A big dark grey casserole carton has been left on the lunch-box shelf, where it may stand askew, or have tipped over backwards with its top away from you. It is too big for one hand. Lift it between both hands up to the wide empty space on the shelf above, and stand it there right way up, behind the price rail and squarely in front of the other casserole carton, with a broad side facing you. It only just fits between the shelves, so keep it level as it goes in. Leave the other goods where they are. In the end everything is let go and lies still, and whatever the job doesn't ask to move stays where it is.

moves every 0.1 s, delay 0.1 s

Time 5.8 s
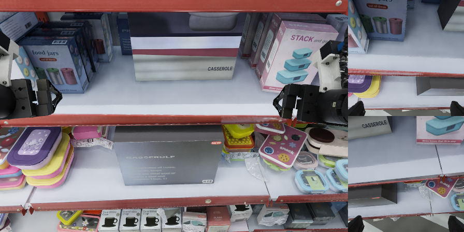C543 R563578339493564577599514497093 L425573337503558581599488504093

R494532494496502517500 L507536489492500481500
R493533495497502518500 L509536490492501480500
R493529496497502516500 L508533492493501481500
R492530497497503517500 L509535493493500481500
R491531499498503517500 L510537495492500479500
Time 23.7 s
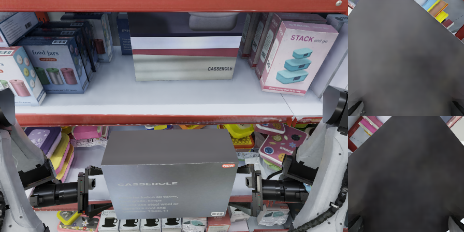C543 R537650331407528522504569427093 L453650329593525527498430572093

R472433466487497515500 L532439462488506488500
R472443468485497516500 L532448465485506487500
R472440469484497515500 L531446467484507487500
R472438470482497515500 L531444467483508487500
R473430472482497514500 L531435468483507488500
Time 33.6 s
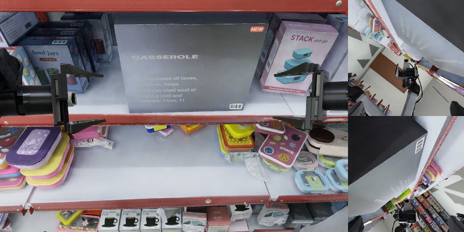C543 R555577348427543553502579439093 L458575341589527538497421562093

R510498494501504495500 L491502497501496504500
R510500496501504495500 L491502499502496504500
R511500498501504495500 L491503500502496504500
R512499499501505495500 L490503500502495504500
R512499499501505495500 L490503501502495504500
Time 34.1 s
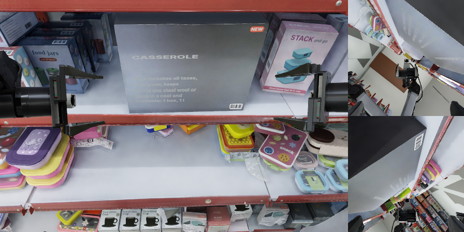C543 R555577347427543553502579439093 L458575340588527538497421562093

R510500499501504495500 L492503501502496504500
R507501500500503496500 L494504503501498503500
R505503500499502497500 L496505503499498503500
R504504501 L497505502
R503503501 L498504501
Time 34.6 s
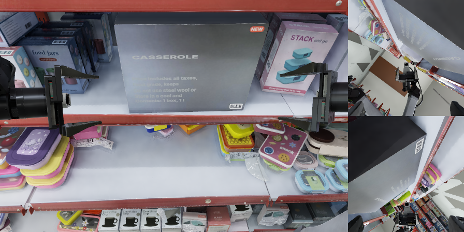C543 R557576346430544556502580440093 L456575340587528542497420560093

R501502500 L499502501
hold
hold
hold
hold
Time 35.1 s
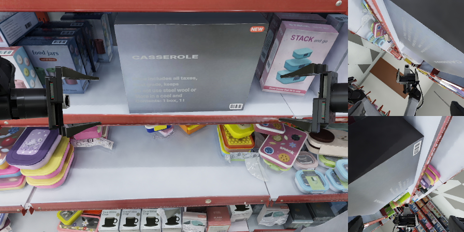C543 R557577346431546556502579439093 L456576340586530542498420561093

hold
hold
hold
hold
hold
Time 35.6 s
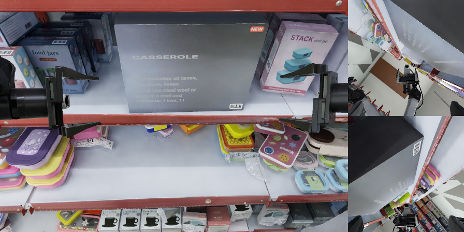C543 R557577346431546556502579439093 L456576340586530542498421561093

hold
hold
hold
hold
hold
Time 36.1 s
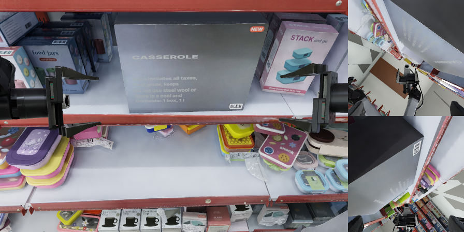C543 R557577346431546556502579439093 L456576340586530542498421561093

done
